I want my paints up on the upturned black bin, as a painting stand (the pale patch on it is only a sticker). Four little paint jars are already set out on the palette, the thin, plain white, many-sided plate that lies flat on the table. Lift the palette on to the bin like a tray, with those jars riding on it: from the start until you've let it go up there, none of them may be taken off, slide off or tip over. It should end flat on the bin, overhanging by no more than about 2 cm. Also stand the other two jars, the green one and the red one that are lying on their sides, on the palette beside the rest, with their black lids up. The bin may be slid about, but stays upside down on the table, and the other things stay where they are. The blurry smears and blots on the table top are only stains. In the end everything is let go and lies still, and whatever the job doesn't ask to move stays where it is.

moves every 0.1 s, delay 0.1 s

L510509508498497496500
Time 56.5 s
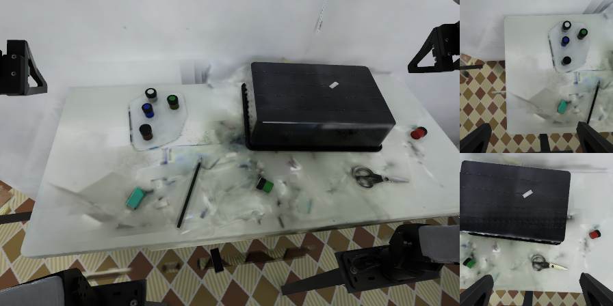C557 R598565342493587549599500514092 L426568319497588547600498509092

L519518515496494492500
L524523519495493490500
L525526524494489489500
L525525526494486490500
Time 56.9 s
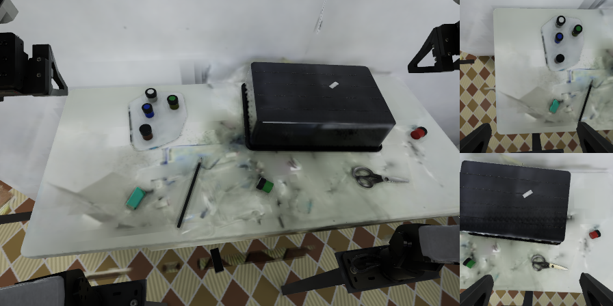C557 R598565342493587549599500514092 L432574322503591541599491512092

L524522525495486491500
L524524525495484491500
L524525525494483491500
L523523524495483492500
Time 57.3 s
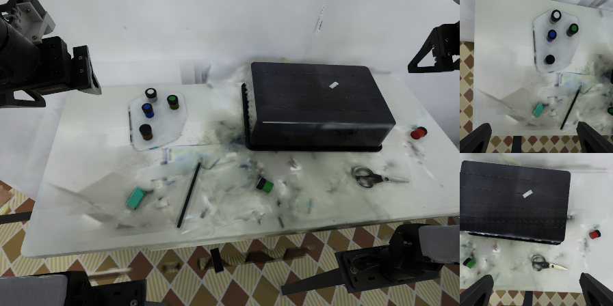C557 R598565342493587549599500514092 L441581329507593535596484524092

L524525524494482493500
L525525524494481494500
L524524523494482494500
L524525524493481495500
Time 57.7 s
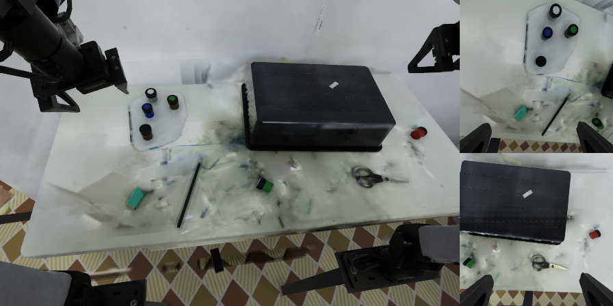C557 R598565342493587549599500514092 L450590336508596528590481539092

L524524525494480495500
L524519525495481496500
L526517527496480497500
L526516528496478498500
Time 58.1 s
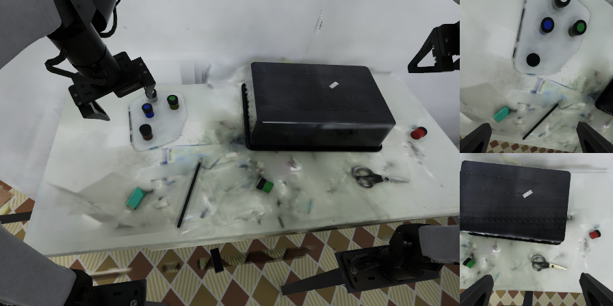C557 R598565342493587549599500514092 L457599342508598520582482555092

L524515525497480498500
L524519524496479499500
L525520524495478500500
L523518523496479500500
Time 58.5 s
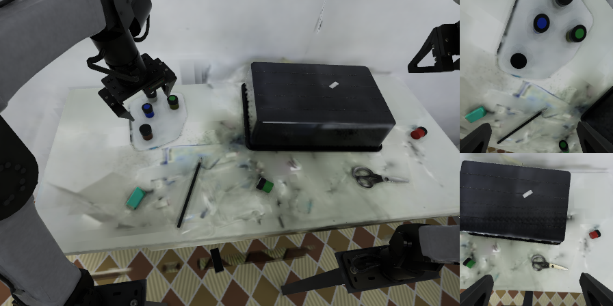C557 R598565342493587549599500514092 L465606350506598516570484569092

L524521521495479501500
L523522519494477501500
L520518517494479502500
L521522515493478502500
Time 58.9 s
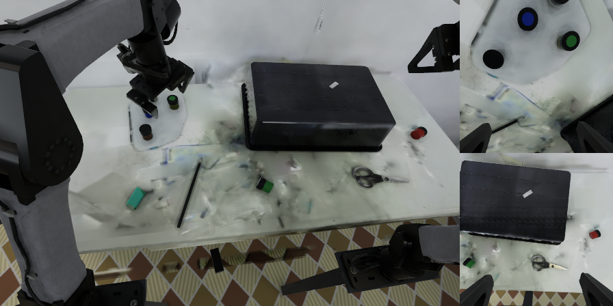C557 R598565342493587549599500514092 L474612359505599515556485581092

L520525511491477504500
L515522506491480504500
L511528504490478505500
L506532501489475505500
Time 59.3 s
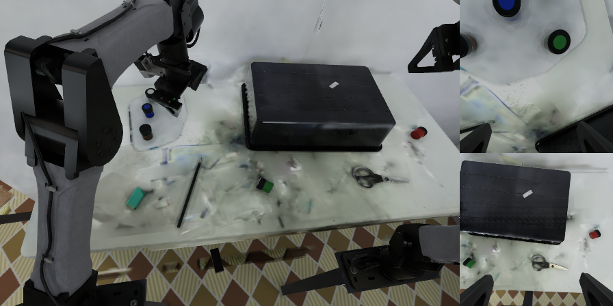C557 R598565342493587549599500514092 L481619365502599512540488591092

L502531502491476505500
L499530499492478505500
L497526496493480506500
L497522498494482505500
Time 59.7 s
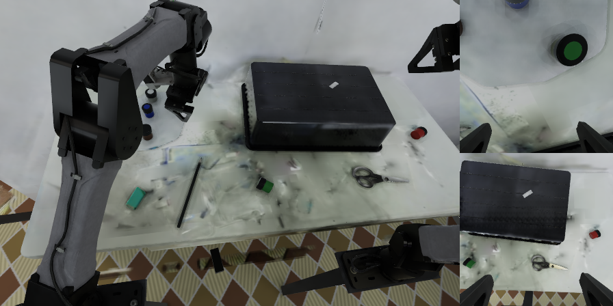C557 R598565342493587549599500514092 L482628369499600508520493598092

L499524502496486504500
L500526501497489504500
L500526502497492504500
L501521503499494503500
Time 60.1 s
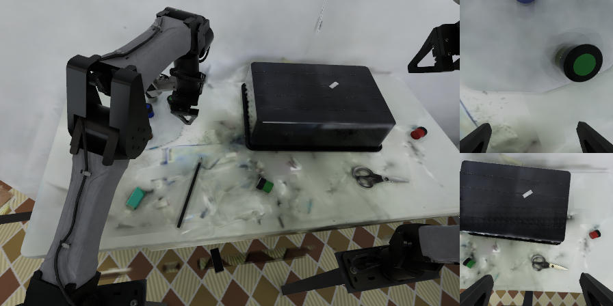C557 R598565342493587549599500514092 L482634371497600507509493599092

L500520499498497503500
L499517495497498503500
L497518491495499504500
L497518488493499505500
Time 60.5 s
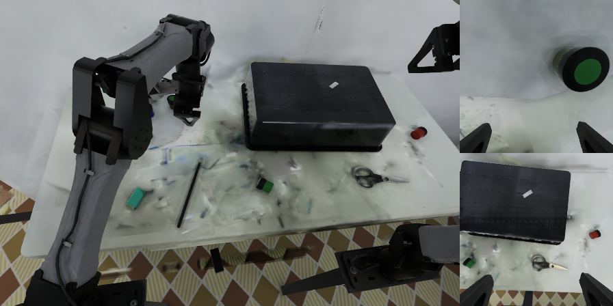C557 R598565342493587549599500514092 L482637373498600508507492599092

L496518487493499505500
L496520486492499505500
L496519485492499505500
L496518485493499505500
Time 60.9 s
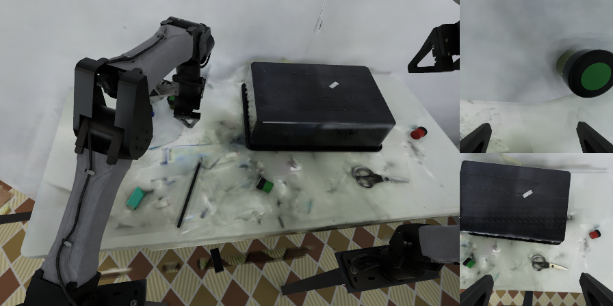C557 R598565342493587549599500514092 L482638372497600507507493600092

L496517485493499505500
L497515487493499504500
L498511490495499504500
L498510490495499504500
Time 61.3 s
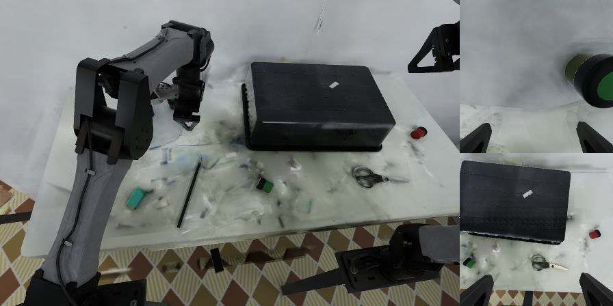C557 R598565342493587549599500514092 L481640371496600505506496600092

L498510490495499504500
L498509491495500503500
L498507491496500503500
L498502494497500502500
